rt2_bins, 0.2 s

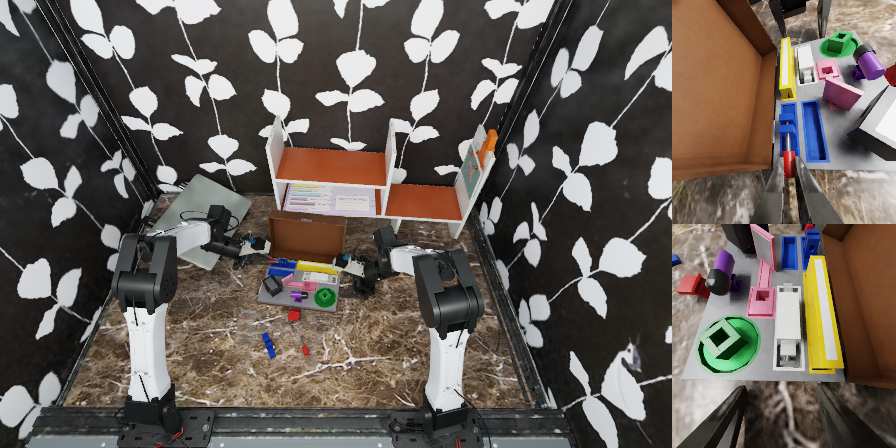R 370 -103 16, 7 72 -70, 100 -10 0, 70. L 436 132 38, 4 -81 -58, -97 11 -23, 13. Camera -131 -64 882, 65 -1 -76, 0 -100 2

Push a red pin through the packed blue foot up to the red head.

0 128 128 128 128 128 128 68 128 123 127 128 127 126 255
